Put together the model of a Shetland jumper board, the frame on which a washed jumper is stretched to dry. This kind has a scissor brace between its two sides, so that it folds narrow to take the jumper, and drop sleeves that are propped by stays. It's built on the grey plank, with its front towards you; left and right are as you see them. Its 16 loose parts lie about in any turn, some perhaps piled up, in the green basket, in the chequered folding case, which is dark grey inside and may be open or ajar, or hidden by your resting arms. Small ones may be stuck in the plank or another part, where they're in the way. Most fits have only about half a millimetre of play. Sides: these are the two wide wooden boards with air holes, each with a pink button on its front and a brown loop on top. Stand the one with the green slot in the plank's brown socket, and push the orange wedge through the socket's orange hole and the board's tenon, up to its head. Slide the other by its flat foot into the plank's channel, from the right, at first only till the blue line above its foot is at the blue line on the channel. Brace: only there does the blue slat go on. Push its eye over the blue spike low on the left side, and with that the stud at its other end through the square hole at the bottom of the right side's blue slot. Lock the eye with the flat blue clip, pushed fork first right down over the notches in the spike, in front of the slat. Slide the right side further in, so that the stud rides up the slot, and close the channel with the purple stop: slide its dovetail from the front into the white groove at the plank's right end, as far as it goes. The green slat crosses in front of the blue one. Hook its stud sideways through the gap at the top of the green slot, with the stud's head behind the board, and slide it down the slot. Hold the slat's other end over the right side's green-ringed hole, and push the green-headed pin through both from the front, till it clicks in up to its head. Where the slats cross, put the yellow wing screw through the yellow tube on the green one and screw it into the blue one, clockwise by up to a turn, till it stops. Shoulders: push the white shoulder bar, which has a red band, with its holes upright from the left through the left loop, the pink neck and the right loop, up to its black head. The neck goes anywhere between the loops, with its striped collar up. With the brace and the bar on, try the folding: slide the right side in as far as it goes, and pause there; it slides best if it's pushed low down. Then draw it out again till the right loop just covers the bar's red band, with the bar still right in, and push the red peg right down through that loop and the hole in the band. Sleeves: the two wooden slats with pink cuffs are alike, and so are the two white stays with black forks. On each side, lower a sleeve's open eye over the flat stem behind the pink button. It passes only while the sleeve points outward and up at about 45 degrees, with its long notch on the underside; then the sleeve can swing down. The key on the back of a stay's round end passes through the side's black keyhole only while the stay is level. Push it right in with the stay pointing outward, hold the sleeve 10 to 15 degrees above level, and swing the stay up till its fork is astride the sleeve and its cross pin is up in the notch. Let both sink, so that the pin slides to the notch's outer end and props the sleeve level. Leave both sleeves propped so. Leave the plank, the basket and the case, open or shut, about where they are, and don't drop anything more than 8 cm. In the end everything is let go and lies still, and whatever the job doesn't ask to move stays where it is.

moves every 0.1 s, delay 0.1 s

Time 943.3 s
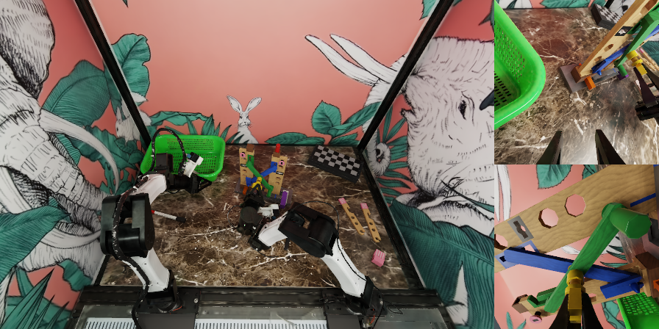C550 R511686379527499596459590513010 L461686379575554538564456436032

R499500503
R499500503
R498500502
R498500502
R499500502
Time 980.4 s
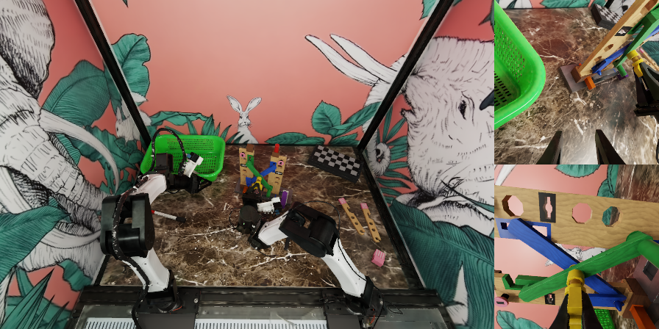C550 R511686380528499596498600502010 L461686379575554538564456436032

R501500505509499534500
R501500505505500517500
R501500505502500508500
R501500505501500503500
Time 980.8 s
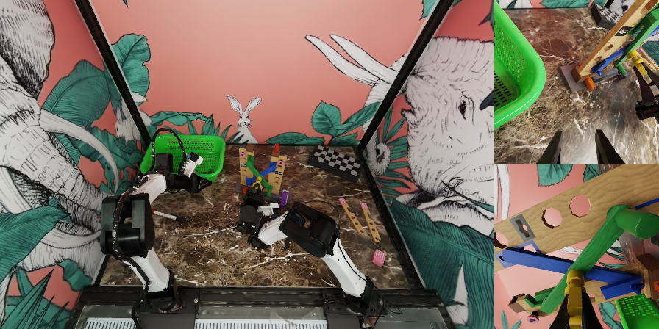C550 R511686380527499596461592512010 L461686379575554538564456436032

R501500505
R501500504
R500500503
R499500503
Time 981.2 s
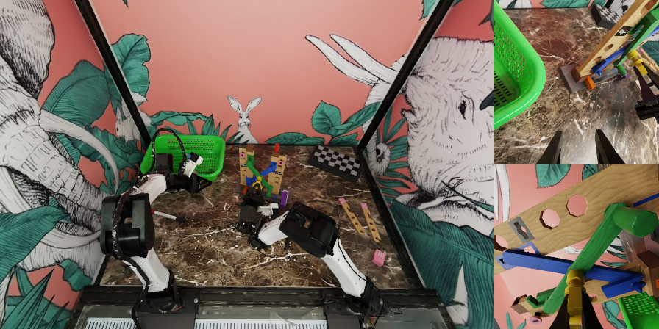C550 R511686380527499596459590513010 L461686379575554538564456436032

R499500503
R499501502
hold
hold
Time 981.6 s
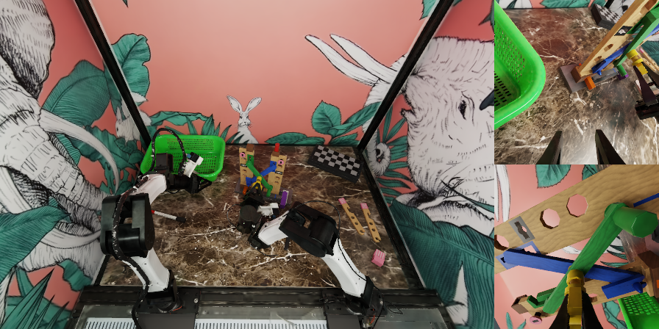C550 R511685380527499596459590513010 L461686379575554538564456436032

hold
hold
hold
hold
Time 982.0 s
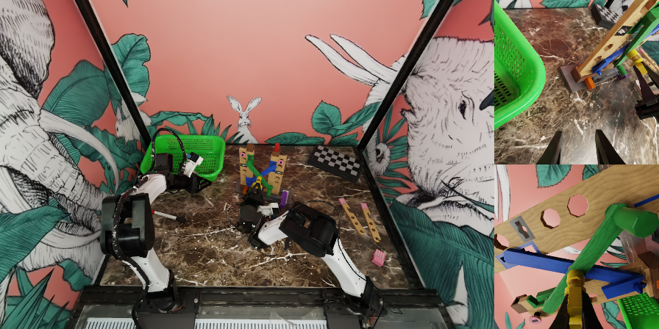C550 R511685380527499596460591512010 L461686379575554538564456436032

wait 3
R500500501
hold
R500500500500500500540
R500500500500500500540
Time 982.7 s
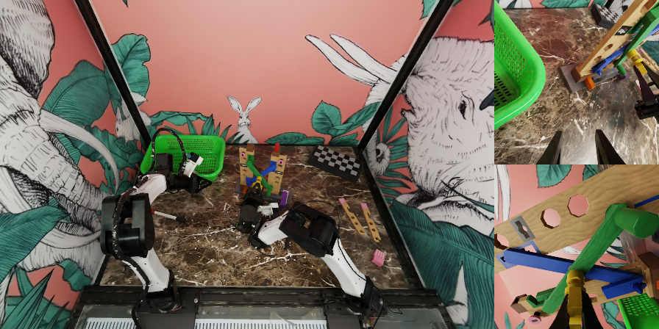C550 R511685380527499596460591512017 L461686379575554538564456436032

R503502499499502500526
R508507495498504499500
R509508494498505499500
R509508494498505499500
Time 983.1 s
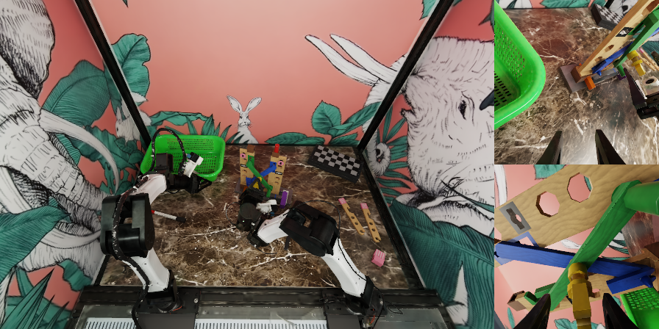C550 R509683382523498597458590512051 L461686379575554538564456436032

R508508494498504499500
R507507495498503499500
R505505496493503477500
R502502498488503456500
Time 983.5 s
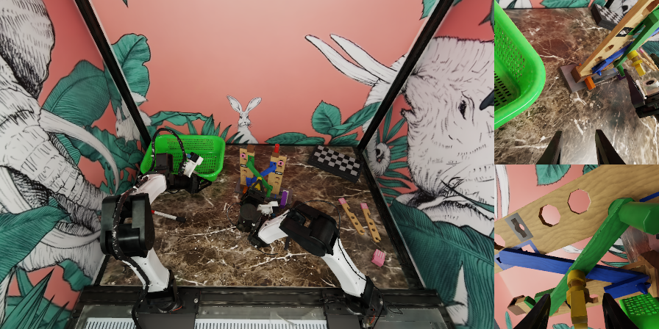C550 R511685381527499596462592512051 L461686379575554538564456436032

R500500498483502438500
R498500498480502429500
R498500498479501425500
R497500498478501422500
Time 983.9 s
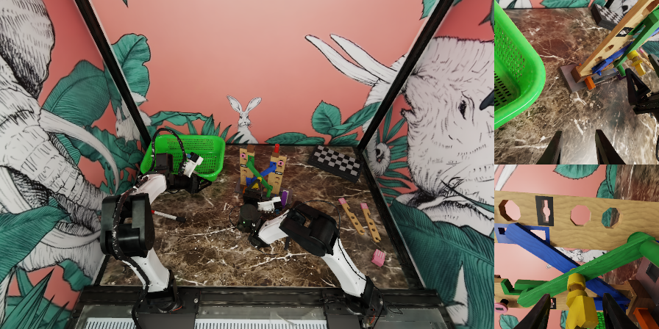C550 R512686381529499596513599497051 L461686379575554538564456436032

R497500498478501421500
R496499498478501420500
R496499497478501420500
R496499497478501420500
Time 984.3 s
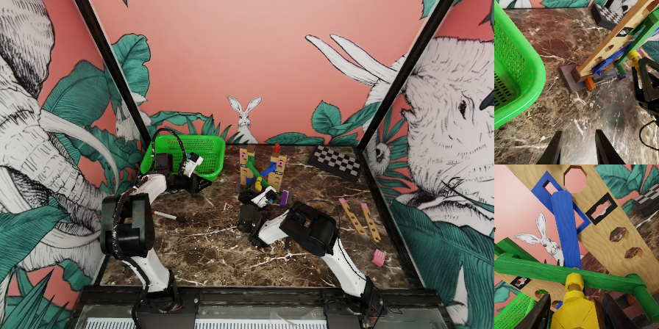C550 R512686380530498595575562478051 L461686379575554538564456436032

R496499497478501420500
R496499496478501420500
R496499496478501420500
R495498496478501421500
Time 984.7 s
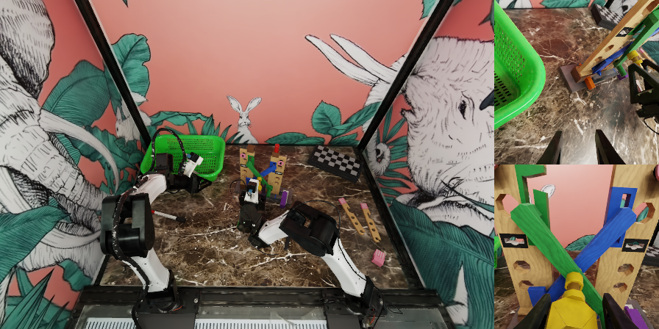C550 R513686380530497595593478471051 L461686379575554538564456436032

R494498496478501421500
R494498496479500422500
R494498496485500443500
R495497496491499465500
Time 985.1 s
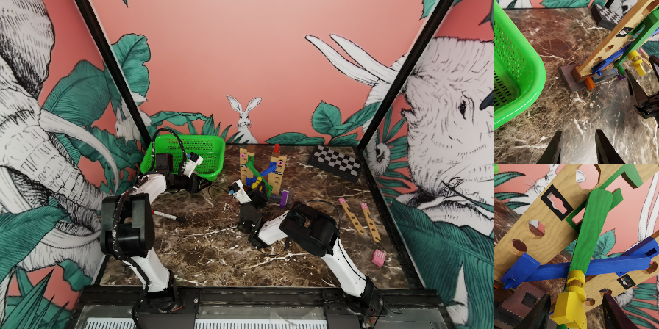C550 R513686380529496596558421480051 L461686379575554538564456436032

R495497496496499483494
R495497497499498493494
R495497497500498498488
R495497497501498500488
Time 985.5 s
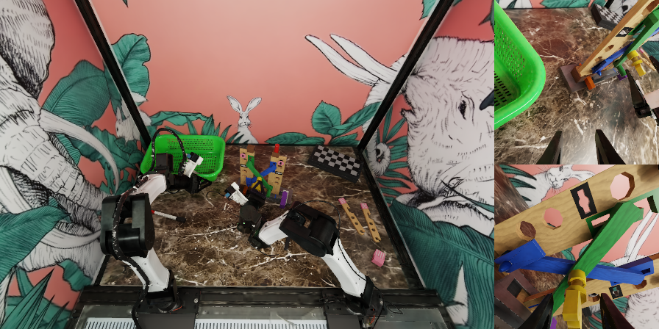C550 R512686380528496596538409485042 L461686379575554538564456436032

R496497497501498501488
R497497498501499502488
R499498500501499502488
R499498500501500502488
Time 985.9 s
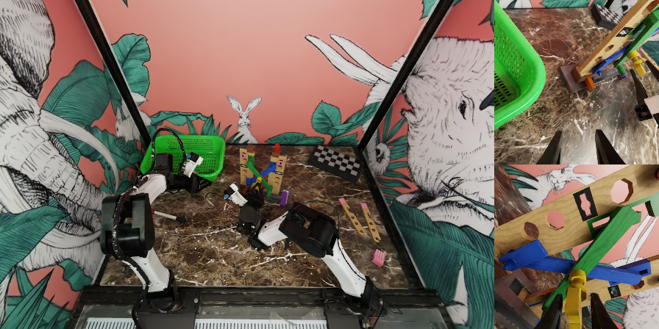C550 R512686379527496596537408486025 L461686379575554538564456436032

R500498501501500502488
R500498501501500502490
R499499501501500501492
R499499501500500501494
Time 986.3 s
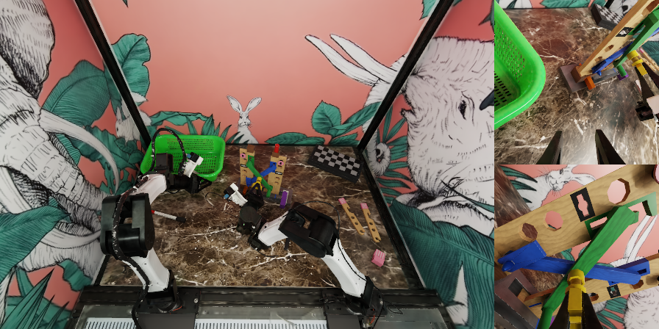C550 R512686379527496596539409485010 L461686379575554538564456436032

R499500501500500501495
R499500501500500500495
R500500501506499522504
R500500502512498543500
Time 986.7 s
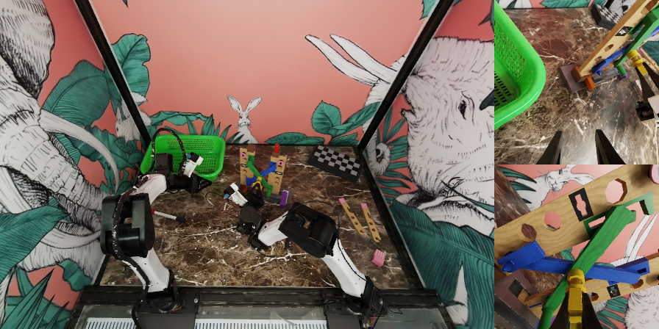C550 R512686379527496596541410484010 L461686379575554538564456436032

R500500502517498561500
R500500503519497570500
R500500503520497575500
R500500503521497578500
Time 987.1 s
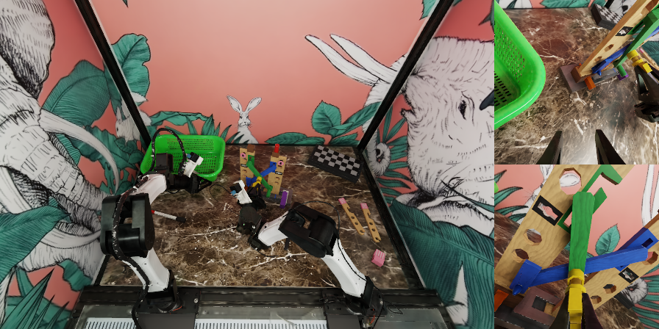C550 R512686379528496596580446474010 L461686379575554538564456436032

R500500503521497579500
R500500504521497579500
R500500504521497578500
R500500504521497578500
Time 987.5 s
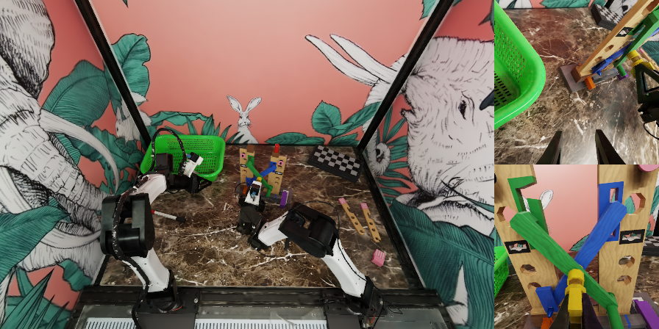C550 R511686379529497596594522472010 L461686379575554538564456436032

R500500504521497578500
R500500504521497578500
R500500504521497577500
R500500504521497577500
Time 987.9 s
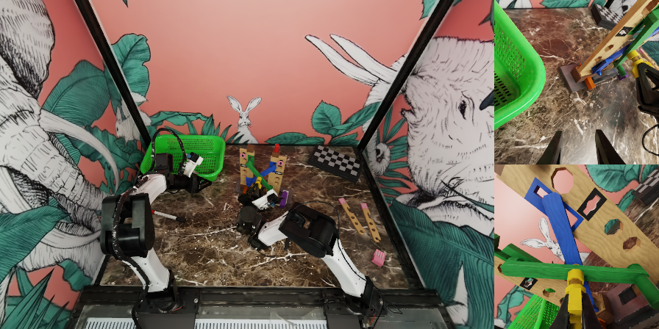C550 R511686379529498596551585486010 L461686379575554538564456436032

R500500504521497577500
R499499504521497577500
R499500504515497556500
R499500504509498534500
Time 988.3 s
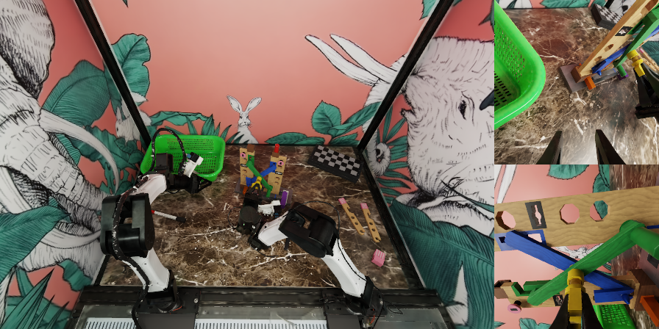C550 R511686379528499596481598507010 L461686379575554538564456436032

R499500504504499516500
R499499504502499507500
R499500504
R499499504
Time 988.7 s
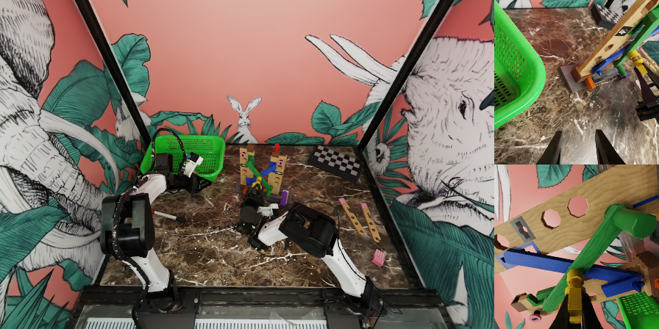C550 R511686379527499596459590513010 L461686379575554538564456436032

R499500504
R499500503
R499500503
R498500502
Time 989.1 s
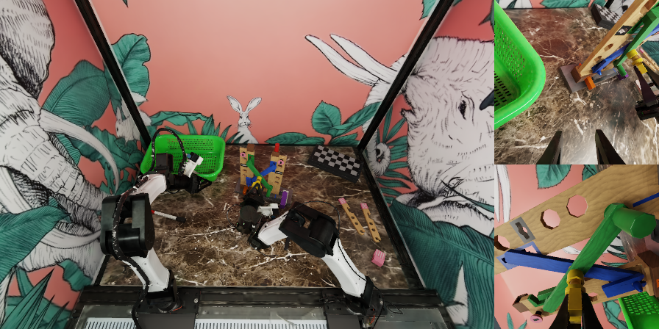C550 R511685380528499596458590513010 L461686379575554538564456436032

R498500501
R498500501
R498500501
R498500501
R498500501
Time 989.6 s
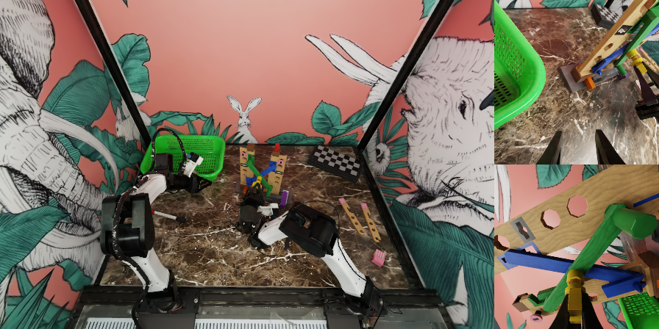C550 R511685380528499596459590513010 L461686379575554538564456436032

hold
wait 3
R499500501
R500500501500500500500
R500500501500500500540
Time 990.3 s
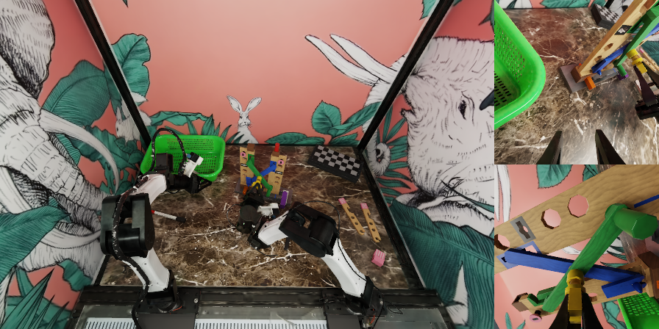C550 R511685380528499596460591513010 L461686379575554538564456436032

R500500501500500500540
R503501499500502500526
R508504496499504500500
R509505495499505500500
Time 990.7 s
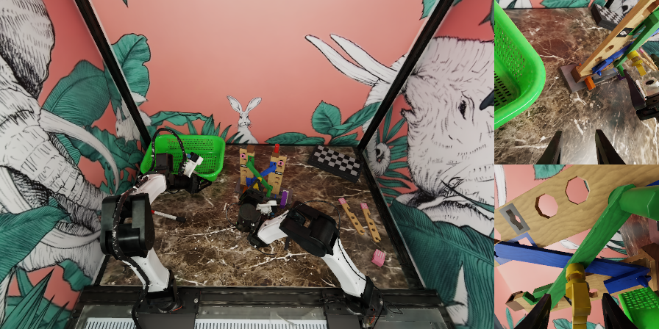C550 R509684381523498597459590512050 L461686379575554538564456436032

R509505495499505500500
R508504496499504500500
R507504496499503500500
R504503497494503479500
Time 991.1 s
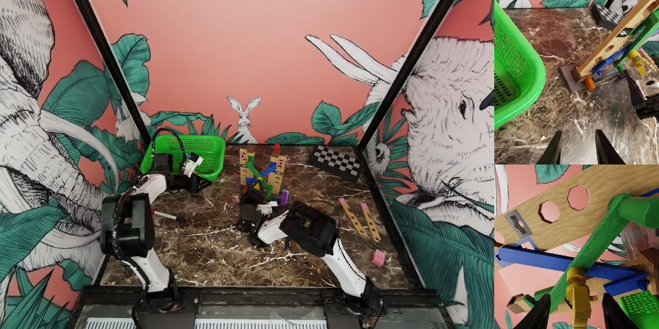C550 R510685381526499597460591512051 L461686379575554538564456436032

R502501498488502458500
R500499499483502440500
R499499500480502430500
R499499500479502425500
